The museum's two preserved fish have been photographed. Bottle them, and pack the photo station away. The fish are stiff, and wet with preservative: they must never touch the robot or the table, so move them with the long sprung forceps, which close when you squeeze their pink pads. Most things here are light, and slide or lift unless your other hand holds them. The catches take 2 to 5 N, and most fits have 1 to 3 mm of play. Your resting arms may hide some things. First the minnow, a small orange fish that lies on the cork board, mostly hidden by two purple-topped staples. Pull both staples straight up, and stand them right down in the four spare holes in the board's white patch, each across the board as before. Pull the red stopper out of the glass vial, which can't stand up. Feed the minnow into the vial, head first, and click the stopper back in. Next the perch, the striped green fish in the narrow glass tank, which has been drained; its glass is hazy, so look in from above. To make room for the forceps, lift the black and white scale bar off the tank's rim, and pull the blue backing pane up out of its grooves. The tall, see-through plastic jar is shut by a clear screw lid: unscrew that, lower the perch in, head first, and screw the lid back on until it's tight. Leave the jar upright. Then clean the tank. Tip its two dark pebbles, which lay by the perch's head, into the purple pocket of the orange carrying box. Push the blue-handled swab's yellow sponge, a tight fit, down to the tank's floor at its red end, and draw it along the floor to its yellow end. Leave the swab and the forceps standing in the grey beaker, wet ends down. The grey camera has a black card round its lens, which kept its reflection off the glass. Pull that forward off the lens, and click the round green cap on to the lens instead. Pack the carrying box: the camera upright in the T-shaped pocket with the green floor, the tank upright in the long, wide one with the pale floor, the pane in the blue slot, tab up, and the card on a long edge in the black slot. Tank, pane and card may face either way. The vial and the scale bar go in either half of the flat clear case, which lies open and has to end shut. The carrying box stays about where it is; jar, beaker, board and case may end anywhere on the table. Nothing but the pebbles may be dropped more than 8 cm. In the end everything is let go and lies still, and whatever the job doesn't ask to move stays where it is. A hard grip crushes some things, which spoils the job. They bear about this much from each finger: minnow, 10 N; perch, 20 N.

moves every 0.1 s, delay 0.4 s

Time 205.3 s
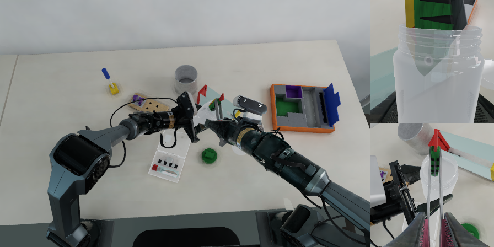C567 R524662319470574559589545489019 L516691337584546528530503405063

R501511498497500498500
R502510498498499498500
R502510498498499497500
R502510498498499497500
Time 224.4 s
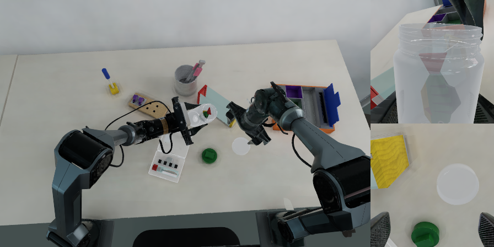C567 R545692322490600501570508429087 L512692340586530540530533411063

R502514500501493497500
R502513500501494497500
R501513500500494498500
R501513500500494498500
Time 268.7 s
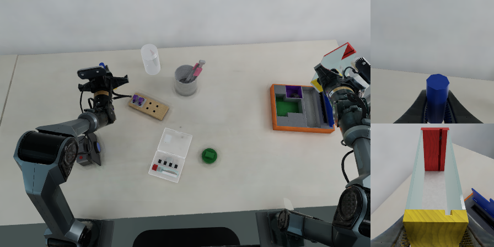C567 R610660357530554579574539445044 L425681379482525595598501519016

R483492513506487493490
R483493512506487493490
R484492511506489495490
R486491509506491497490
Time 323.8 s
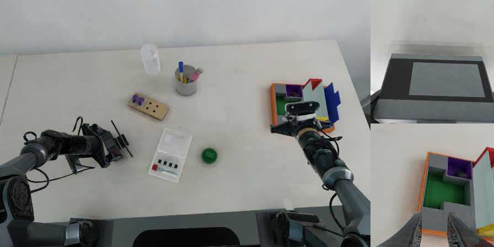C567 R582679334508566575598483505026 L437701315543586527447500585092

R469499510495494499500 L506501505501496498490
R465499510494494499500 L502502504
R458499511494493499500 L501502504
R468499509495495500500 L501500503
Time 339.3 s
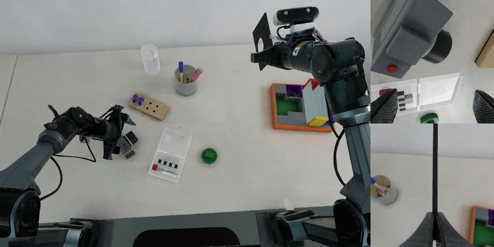C567 R553624352487572568599504515004 L453689318541589517523472593076

R536477500507505497496 L509496503504513502500
R543475500507506496496 L512496503505515503500
R533478500506505496496 L509496503504512502500
R534481499506505496496 L509497502504513502500
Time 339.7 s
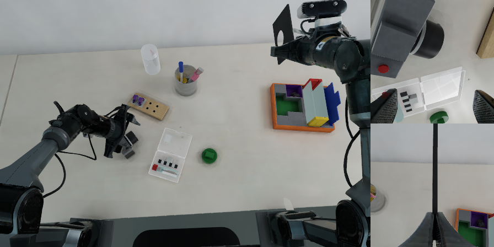C567 R564619353492570571600502510004 L455689319541590515535469588076

R538483499505506495496 L509497502504514502500
R545483499505507494496 L511497502505516502500
R534484500505505496496 L509496502504512502500
R535490501504505496496 L509496502504512502500
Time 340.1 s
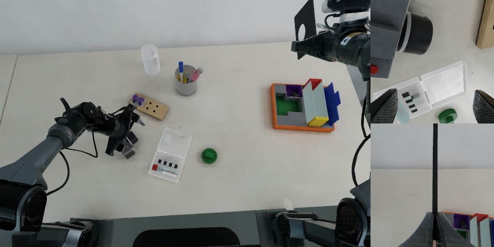C567 R575614352498567574600498504004 L458689319540591513547467582076

R539495502502505495496 L510496502504513502500
R544497503502506495496 L511497503504515502500
R536497504502505495496 L509497502504512501500
R530501506501504496496 L508496502504511501500
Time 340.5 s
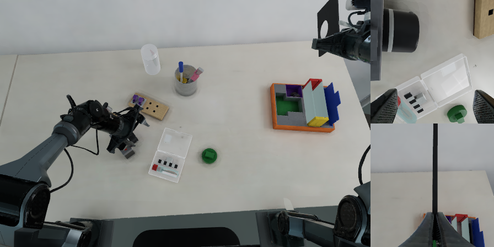C567 R587611352505565576600494498004 L461689320539591511559466573076

R527502507501503497496 L507496502503509501500
R525503507501503497496 L507496502503509501500
R523502507501502498496 L506497502503508501500
R520500507502502498496 L505497501502507501500
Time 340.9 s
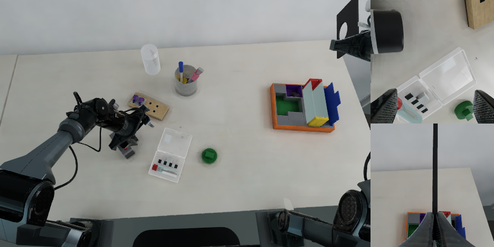C567 R598612351512566575599490493004 L464689320539592509568465564076

R517500506502502498496 L504496502502506501500
R516499506502502498496 L504496502502505500500
R515499506502502498496 L504496502502505500500
R515500506502502498496 L504497501502505500500
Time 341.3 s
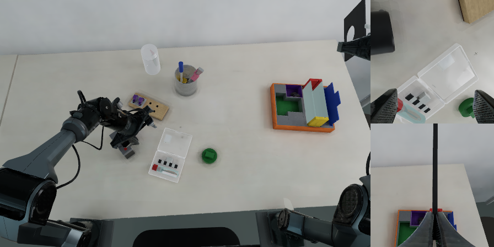C567 R604615351514567573599488492004 L465689320538592508573464558076

R515500506502502498496 L504496502502505500500
R513498506502502498496 L503496502501504500500
R510498506 L502496502
R508497506 L502496501
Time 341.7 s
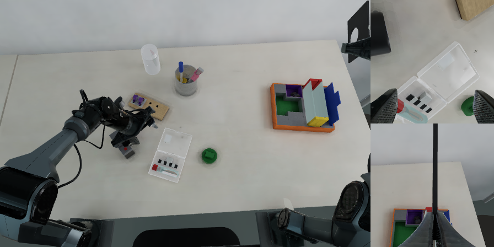C567 R607616352515568572599488491004 L466690320538592508576464554076

R508496505503501498496 L502496501
R508496505503501498496 L501497501
R508496505503501498496 L501498501
R506497504
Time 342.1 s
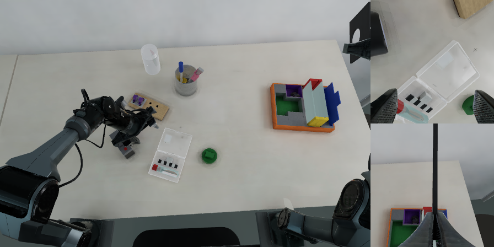C567 R608617352516568571599487491004 L467689320538592507577464553076

R504498503
R502498502
R501498501
R500498500
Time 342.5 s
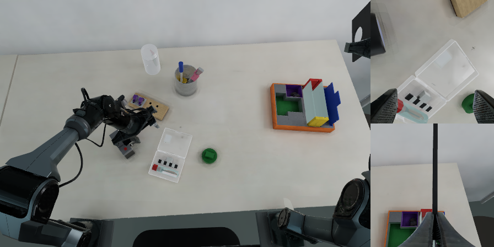C567 R609617353517567572599486490004 L467689321538592507578464551076

R511509500498501500496 L504500500502505501500
R521521500495502501496 L508501500503509502500
R529530500493503501496 L511501500504513502500
R521526501494502501496 L508501500503510502500
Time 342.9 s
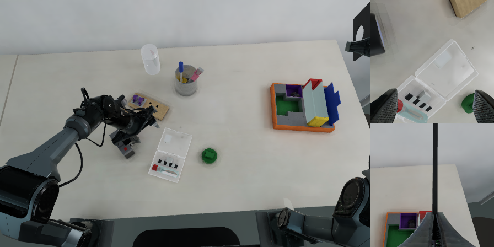C567 R610617353517566573598486489004 L467689321538592507578464551076

R518530500493501502496 L508501500503510502500
R517534499493500502496 L509501500503511502500
R519540499492500503496 L510501500504514502500
R514532499493500502496 L507501499503510501500
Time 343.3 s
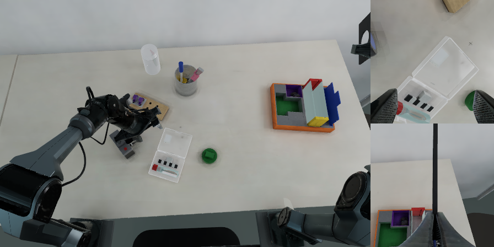C567 R617621354519569570598485487004 L469689321537593506583464542076

R511533498493500503496 L508501499503510501500
R509537497492500504496 L509501499503511502500
R511543496491500505496 L512501500504514502500
R507535497493500504496 L509501499503511502500
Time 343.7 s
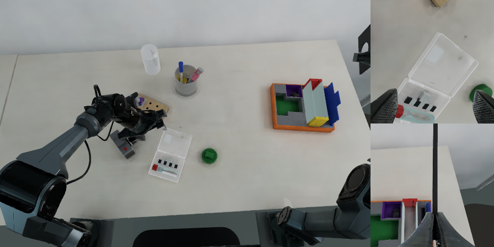C567 R623632354519574564598486488004 L472689321536593505589464530076

R504536496493500504496 L508501499503511501500
R502538495493499505496 L509501499504511502500
R502544494492499506496 L511501499504513502500
R501535495493499505496 L509501499503510501500
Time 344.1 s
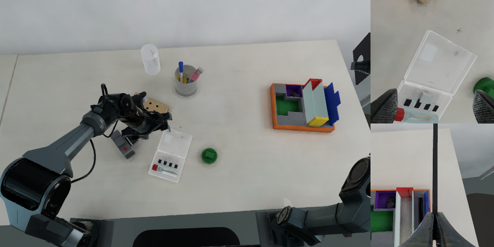C567 R627643353517580558599488488004 L475689321535594504592465516076

R498536493493499505496 L509501499503511501500
R496538492493499505496 L510501499503512501500
R495544491492498506496 L512501499504514502500
R496535492493499506496 L508501499503510502500
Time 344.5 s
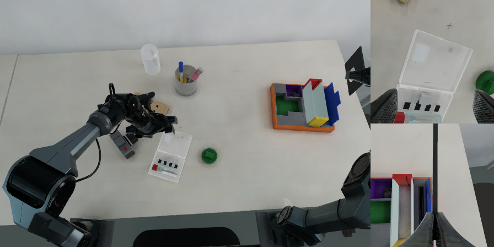C567 R629654352513585552599491490004 L479690321533594503594467503076

R493535491493499506496 L510502498504512502500
R488545488490498508496 L513502497505515502500
R486545488490498508496 L512502498504514501500
R485549487489498508496 L514502497504516502500
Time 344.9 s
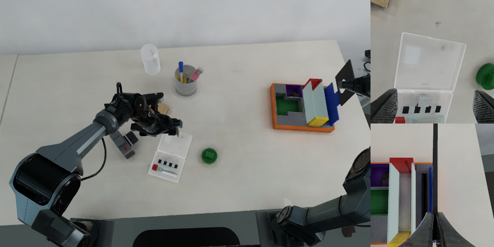C567 R629665350509588546599494491004 L482690321532595502594468489076

R485554486488498509496 L516502497505518502500
R485552486488498509496 L519503495506521503500
R485551486487498509496 L520503494506522503500
R485551485486498509496 L520504494506523502500
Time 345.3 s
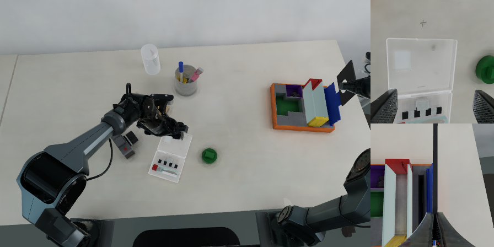C567 R631666350510587548599494491004 L486691320530595501592471473076

R485551485486498509496 L520504494506523502500
R485550485487498509496 L520504494506523502500
R485550485487498509496 L520504493507523502500
R485550485486498509496 L520504492507523502500
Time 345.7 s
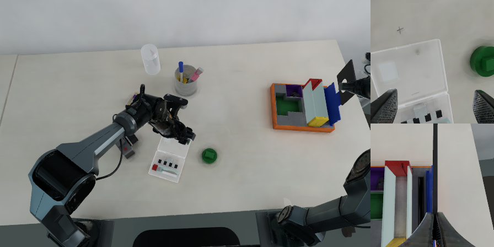C567 R631666351510586550599493491004 L492692319527596500583476450076

R485550485486498509496 L521505492506523503500
R485550485486498509496 L521505492506523503500
R485550485486498509496 L521506491506523502500
R485550485486498509496 L520506490506523502500
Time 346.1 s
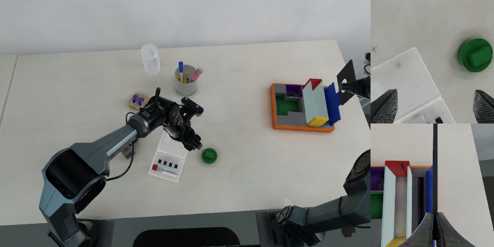C567 R631666351510586550599493491004 L499694317525597499568482428076

R485550485486498509496 L520507490506523502500
R484550485486498509496 L520507490506522502500
R485550485486498509496 L518507490505520502500
R485550485486498509496 L514506492504515501500
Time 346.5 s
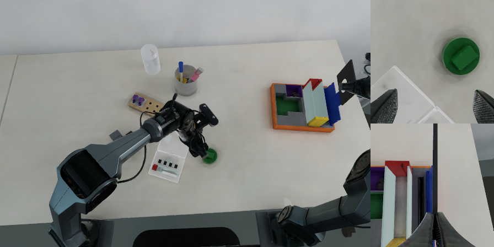C567 R631666351510586550599493491004 L506696314522598499546489412076

R484550486486498510496 L511507495503511501500
R484549485487498509496 L508507497503508501500
R485549485487498509496 L507506498502507500500
R485549485486498509496 L506505498502506500500
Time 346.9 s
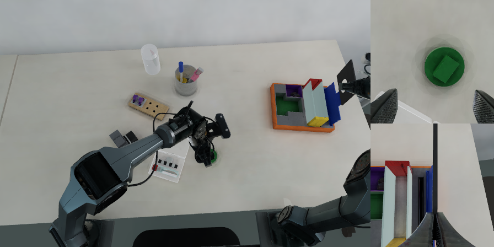C567 R631666351510586550599493491004 L513698311519598500523495403076

R485550485486498509496 L507505499502505500500
R485550485486498509496 L508505499502505499500
R485549485486498509496 L508504499502505499500
R485550485486498509496 L506502500502503499500
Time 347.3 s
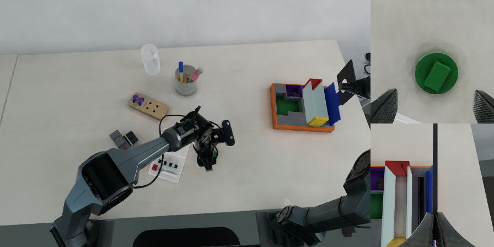C567 R631666351510586550599493491004 L515701310517599500513497401076

R485549485486498509496 L505500502
R484549485486498509496 L504499503
R485549485486498509496 L503499504
R485549486486498510496 L503499503
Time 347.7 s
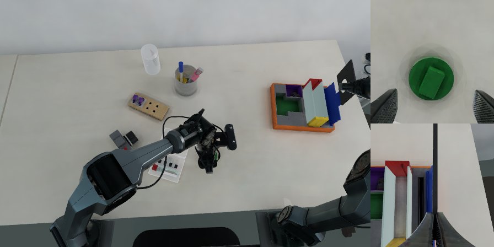C567 R631666351510586550599493491004 L516703308516599499507498400076

R484549486486498510496 L503499503
R484549485487498509496 L503499503
R484549484486498509496 L502499502
R485549485486498509496
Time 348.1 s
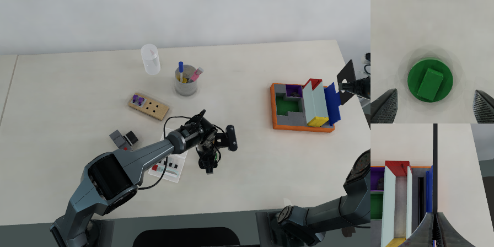C567 R631666351510586550599493491004 L517703308516599499506498400076

R485550485486498509496
R485549485486498509496
R484551485485498510496
R483553485484499510496
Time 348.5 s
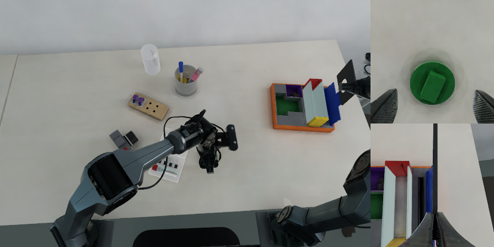C567 R631666351510586550599493491004 L517703309517599500506499400076

R483554485483499511496
R482556485482498511496
R482558485481498512496
R481560485481498512496
R480561484481498511496
R479562483482498511496
R480562483483498511496
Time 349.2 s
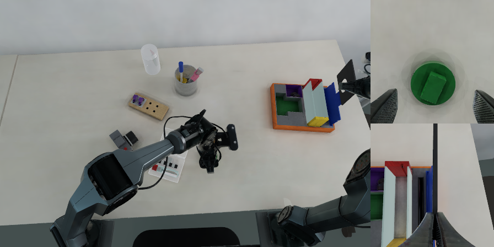C567 R631666351510586550599493491004 L518703309517599500506499400076

R500500500500500500496
hold
R498512498497500502496
R498512498497500502496
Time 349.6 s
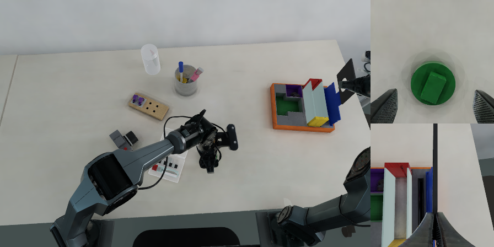C567 R631666352510587549599494490004 L518703309517599500506499400076

R495514498496500502496
R493515497496500502496
R495516496496500503496
R497517495495499503496
R498518494495499503496
R499518494495499504496
R496519494494499504496
R494520494494500504496
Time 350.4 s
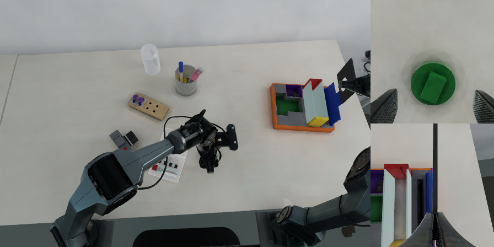C567 R631666352511586550599493490004 L518703309517599500506499400076

R491521494493500504496
R490522494493500504496
R492523493493500504496
R494524492493499504496
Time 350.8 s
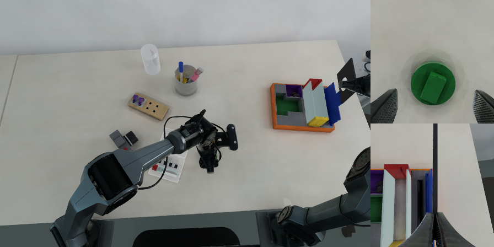C567 R631666352510586550599493491004 L518703309517599500506499400076

R495525491493499504496
R496526491492499504496
R494527491492499504496
R491528492492499504496
